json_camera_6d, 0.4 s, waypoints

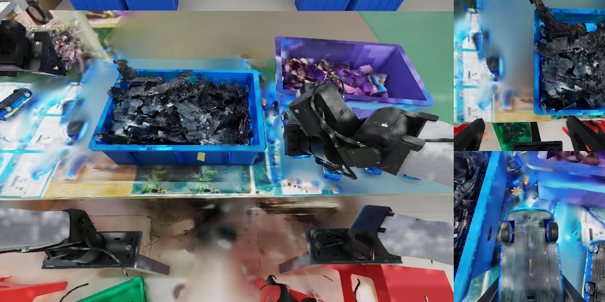R 171 -39 527, -6 -17 98, 100 -7 4, 49. L -364 -155 404, -1 10 99, 100 0 1, 92. Camera 556, 1 -54 -84
{"right": {"position": [0.171, -0.039, 0.527], "rotation": [-0.063, -0.982, -0.178, 0.996, -0.072, 0.044], "gripper": 0.049}, "left": {"position": [-0.364, -0.155, 0.404], "rotation": [-0.006, -0.994, 0.105, 1.000, -0.005, 0.011], "gripper": 0.092}}

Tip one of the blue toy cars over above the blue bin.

{"right": {"position": [0.174, -0.046, 0.520], "rotation": [-0.042, -0.978, -0.203, 0.998, -0.049, 0.033], "gripper": 0.007}, "left": {"position": [-0.364, -0.155, 0.404], "rotation": [-0.006, -0.994, 0.105, 1.000, -0.005, 0.011], "gripper": 0.092}}
